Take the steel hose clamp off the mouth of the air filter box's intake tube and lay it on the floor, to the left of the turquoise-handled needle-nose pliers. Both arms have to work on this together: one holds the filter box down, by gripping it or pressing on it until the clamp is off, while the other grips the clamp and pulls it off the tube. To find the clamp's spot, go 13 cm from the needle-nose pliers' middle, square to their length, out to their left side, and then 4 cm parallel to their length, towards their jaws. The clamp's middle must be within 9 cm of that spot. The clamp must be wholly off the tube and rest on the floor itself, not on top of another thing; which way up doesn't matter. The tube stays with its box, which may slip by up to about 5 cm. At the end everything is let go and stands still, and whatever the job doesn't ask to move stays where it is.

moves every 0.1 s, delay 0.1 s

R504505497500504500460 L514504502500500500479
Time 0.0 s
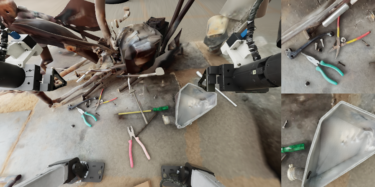C559 R555565300499589545600502498093 L418565304499588547600502498094

R507510494501508500460 L529509503500500500479
R508510493501509500464 L530509503500500500488
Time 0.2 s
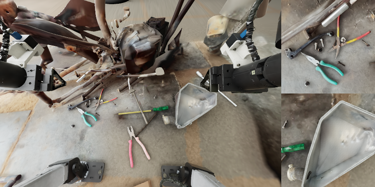C559 R555567300499590544600503497065 L421566304500589546600502497079

R509508491503512500485 L530507502503501498500
R512507492505514499492 L529506502506502497500
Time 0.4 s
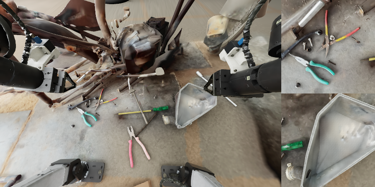C559 R556570299500590543600504493044 L428569305502590544600501493073

R513511491505516499500 L535508502508505496500
R514512492504517499500 L540509502509509495500
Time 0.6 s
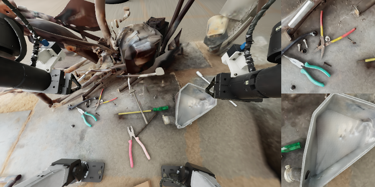C559 R557572297503590544599504486041 L432571304504589545600500490073

R515512494505517499500 L540508503510511494500
R516512495505517499500 L539508504510512494500
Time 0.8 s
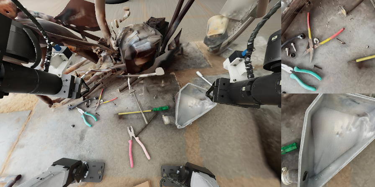C559 R559575295506589544598504479041 L439574304509588547599499484073

R516513495505518499500 L541507503511513493500
R515513496505518498500 L543508502511514492500
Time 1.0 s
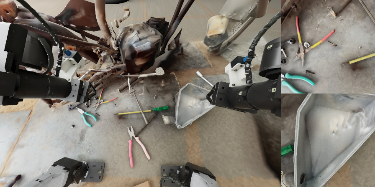C559 R561578294509589544596504471040 L445577303513586549597499477073

R515513497505518498500 L543507501511514491500
R515513498505518498500 L543507501511514491500
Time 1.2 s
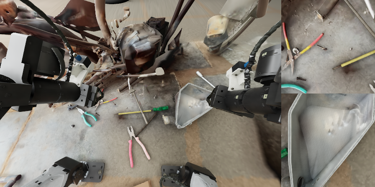C559 R562582293513589544593505464040 L451581303519585550595497469073

R515514498505518498500 L544507501511515491500
R515513499505518498500 L544507500510515490500
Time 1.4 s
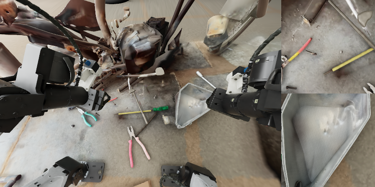C559 R563585292516589543590505457040 L457584302525582551592496461073

R514514499505519498500 L544508499510515490500
R514514501505519498500 L544508497511516490500
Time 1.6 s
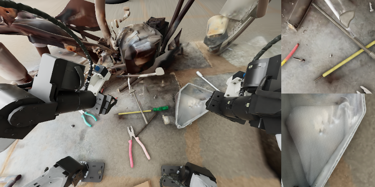C559 R565589292519589542586505450040 L463587301531580551588495454073

R514514501505518498500 L544507496511516490500
R513514503506518498500 L544506496511516490500
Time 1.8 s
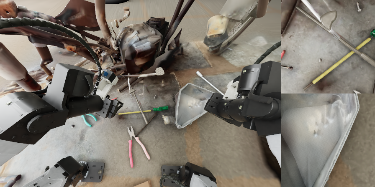C559 R567592291523588541582505443040 L470591299538578550584493447073

R511514505506518497500 L544506496512517489500
R510514505506518497500 L544507496512517489500
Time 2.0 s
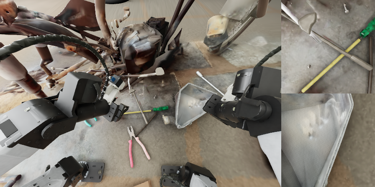C559 R568596291526588539577506436040 L476595298544576549580493440073

R510514507506518497500 L544509495512518489500
R510515508505519497500 L545508495512518489500
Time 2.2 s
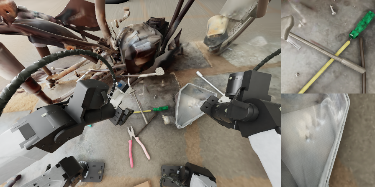C559 R568599292529588538572506431040 L481599296550573547574492433073

R510516509505519497500 L544509495511518490500
R509515510504518498500 L544511494511518490500
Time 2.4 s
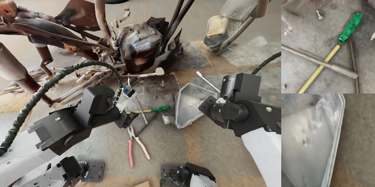C559 R569603293532587537566507425040 L487602295556569545568492427073

R508512509504517498500 L544512493511519489500
R507510509504515497500 L542512493511519489500
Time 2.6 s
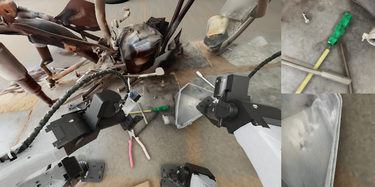C559 R570606294535587535560508421040 L492607293561567542562493422073

R506505505503511497500 L542512493511519489500
R506502502502508497500 L540509493512518489500
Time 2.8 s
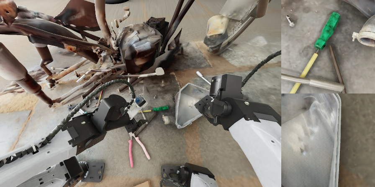C559 R570608295537587534556509417040 L497612291566565538555493416073

R506498500502505497500 L536506494511517489500
R504498500501503497500 L531502495510515489500
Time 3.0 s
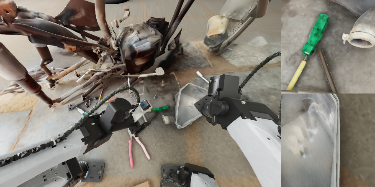C559 R570608296538586534553510416040 L502617290570562534548494412073

R504499499500502497500 L527499497509513490500
R503499498500502497500 L523498496508511491500
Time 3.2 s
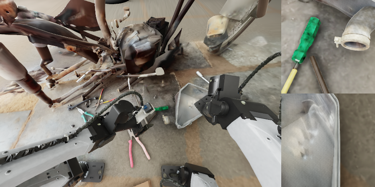C559 R571608296539586534552510415040 L506619289574559532542496409073

R503499499 L519498496507510492500
L515498496506509493500
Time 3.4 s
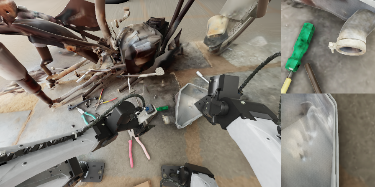C559 R571608296540585534552509415040 L508620289577557530539497408073

L513499496505508494500
L512499495505507495500
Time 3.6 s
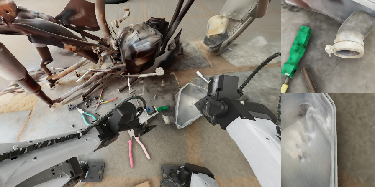C559 R572608296541585533551509414040 L510621289579555529536498407073

L512501495504507495500
L512501495504507495500
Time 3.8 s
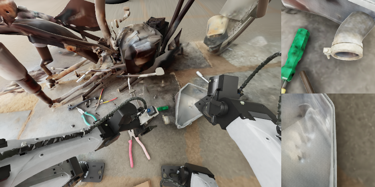C559 R572608296542585533551509414040 L511622289580553528534499406073

L510500496503506496500
L507497495502505496500
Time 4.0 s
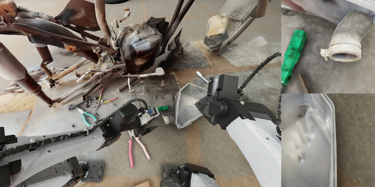C559 R572608296542585533551509414040 L512623289581553527533499405073

L506495495502504497500
L505495496502504497500
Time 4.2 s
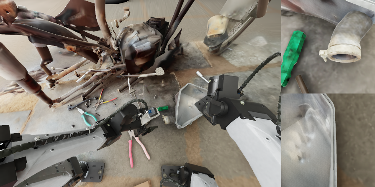C559 R572608296542585533551509414040 L512623289581552527532500405073

L505496496502504498500
L504496496501504498500
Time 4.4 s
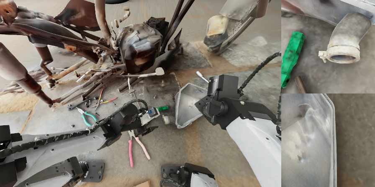C559 R572608296542585533551509414040 L513623289581551527531500405073

L504497496501503498500
L503498497
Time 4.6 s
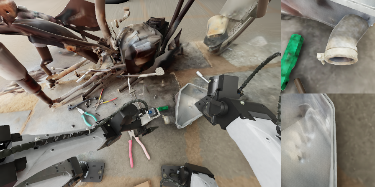C559 R572608296542585533551509414040 L513622288582551526530500405073

L502499499
hold
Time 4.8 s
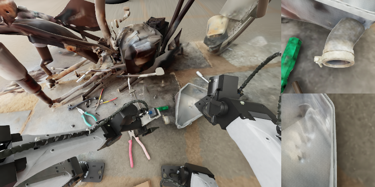C559 R572608296542585533551509414040 L514622288583549525529500404073

L499502500
L499502500
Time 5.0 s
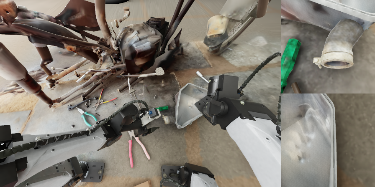C559 R572608296542585533551509414040 L514621288584549525528501404073

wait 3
R503512500
R506521500
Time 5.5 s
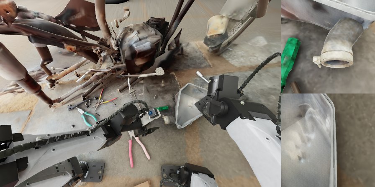C559 R572608296542585533551509414040 L514622287583549525528500404073

R507524500
R506523502
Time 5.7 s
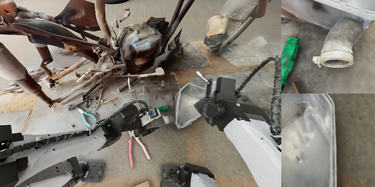C559 R572611295542585533551508414040 L514622287583549525528500404073

R505519505
R504518505
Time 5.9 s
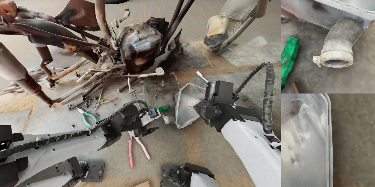C559 R573615295542585533551508414040 L514622287583549525528500404073

R503516504
R503513504
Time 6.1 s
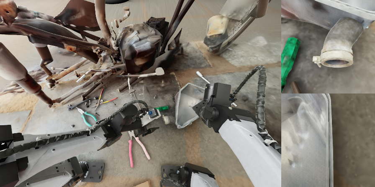C559 R573617296542585533551508414040 L514622287583549525528500404073

R502512503
R502510502
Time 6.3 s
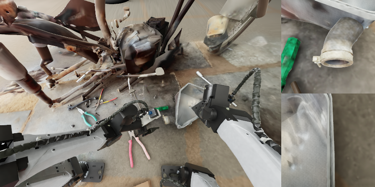C559 R574619296542584534551509414040 L514622287583549525528500404073

R501510501
R501511501499498501500
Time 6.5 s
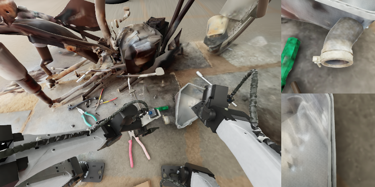C559 R574620297542584534551509414040 L514622287583549525528500404073

R501512501
R501510500498498501484
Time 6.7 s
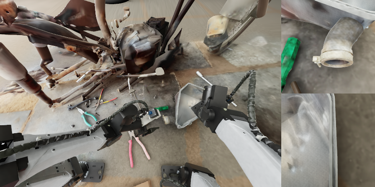C559 R574621297542584534551509415040 L514622287583549525528500404073

R501508500499499501484
R501505499499499501491
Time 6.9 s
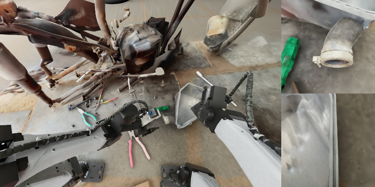C559 R574622297542584534552509415029 L514622287583549525528500404073

R500505498
R500505498
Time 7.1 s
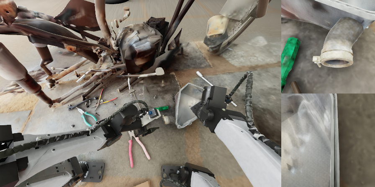C559 R574622297542584535552510415025 L514622287583549525528500404073

R500505498
R500505498498499501475
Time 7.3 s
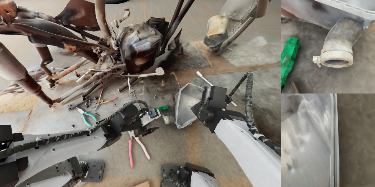C559 R574622297541584535552510415025 L514622287583549525528500404073

R500504499499500501475
R500502500500500501491
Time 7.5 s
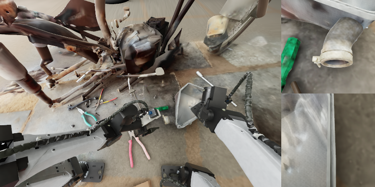C559 R574622297541584534552509415007 L514622287583549525528500404073

R498502501
R498502500
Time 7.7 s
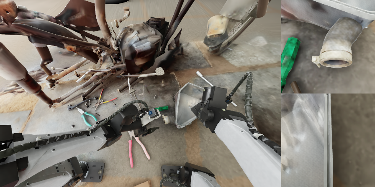C559 R574623297541584534552509415005 L514622287583549525528500404073

R498502500
R499501500
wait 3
L512505501
L524510503500502500500
L534513505
